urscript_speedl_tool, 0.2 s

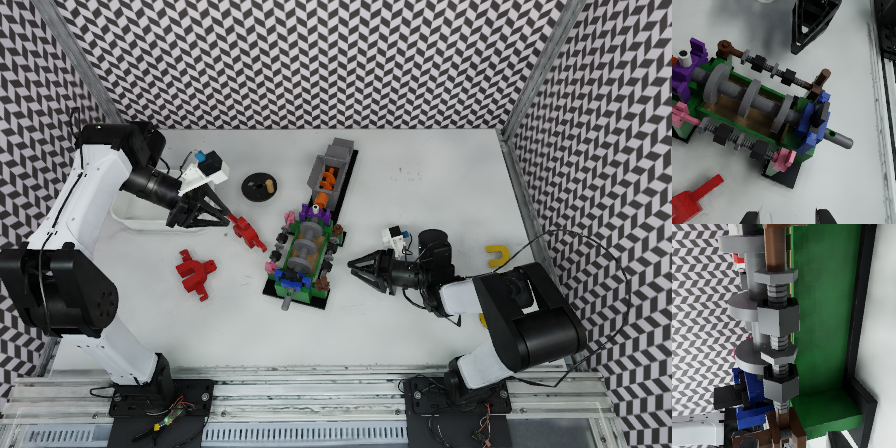R 52 796 370, -93 27 24, 26 96 -7, 29. L -212 638 405, 78 62 -9, 10 -26 -96, 24. Camera 880, 1 85 52, 100 -1 0

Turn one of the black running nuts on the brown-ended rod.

speedl(in_tool([-0.001, 0.021, 0.037, 0.09, 0.01, 0.09]), a=5) # right
rq_move(185) # right
speedl(in_tool([-0.002, 0.001, -0.003, 0.00, 0.00, 0.00]), a=5) # left
rq_move(194) # left
